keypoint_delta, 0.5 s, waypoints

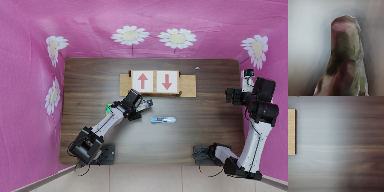R 411 1018 194, -2 90 44, 100 3 -1, 95. L -37 1290 152, 31 94 10, 26 1 -97, 67. Camera 1314, 0 99 17, 100 0 0

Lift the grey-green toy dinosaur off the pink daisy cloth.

R497507505518498494458506493 L500501500489499540510500461
